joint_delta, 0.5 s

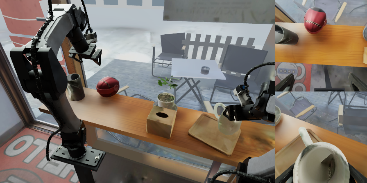R joints -13 66 36 -18 -23 -25, 312 -315 130, 68 24 -69, 34 -94 1, 82. L joints 13 77 98 -84 5 12, 274 358 319, 46 2 -89, 0 -100 -2, 93. Camera -329 -40 597, 81 23 -54, 27 -96 0

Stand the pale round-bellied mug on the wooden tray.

R488516482528495490459
